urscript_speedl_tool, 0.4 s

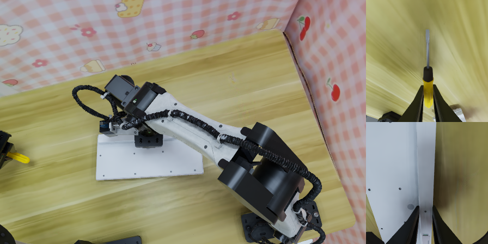R -94 718 126, -15 98 -10, -6 9 99, 24. L -443 695 73, 0 100 0, 36 0 93, 17. Camera 758, 0 98 22, 100 0 0

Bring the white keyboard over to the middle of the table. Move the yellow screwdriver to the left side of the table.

speedl(in_tool([0.037, -0.028, 0.035, -0.07, 0.02, 0.11]), a=5) # right
rq_move(255) # right
speedl(in_tool([0.032, -0.026, 0.063, 0.00, 0.00, 0.05]), a=5) # left
rq_move(255) # left
